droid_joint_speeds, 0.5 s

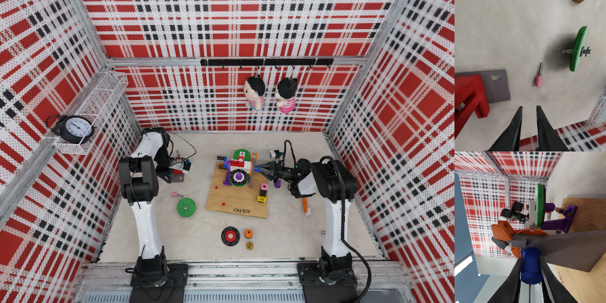R joints 7 128 51 85 -72 92, 398 -93 128, 19 98 3, 8 2 -100, 26. L joints 4 128 109 -85 4 94, 374 321 83, -25 -8 -97, -97 0 25, 23. Camera -126 56 880, 64 0 -77, -1 -100 0

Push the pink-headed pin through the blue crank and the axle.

[0.00, 0.00, 0.00, 0.00, 0.00, 0.00, 0.76, 0.00, 0.01, -0.01, 0.01, -0.01, 0.02, 0.75]
